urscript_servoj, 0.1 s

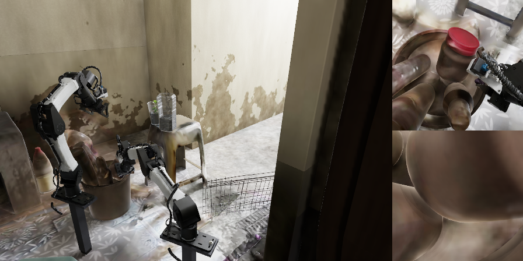R joints 60 167 143 -30 -9 4, 312 292 290, 16 59 -79, 87 -46 -17, 25. L joints 13 76 99 -83 6 11, 275 350 661, 51 2 -86, 2 -100 -1, 94. Camera -665 -637 1107, 84 39 -39, 42 -91 0
servoj([1.0500, 2.9064, 2.4968, -0.5177, -0.1579, 0.0686]) # right
rq_move(187) # right
servoj([0.2346, 1.3253, 1.7277, -1.4468, 0.0975, 0.1909]) # left
rq_move(0) # left

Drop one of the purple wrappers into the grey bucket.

servoj([1.0447, 2.8998, 2.5084, -0.5129, -0.1663, 0.0578]) # right
rq_move(197) # right
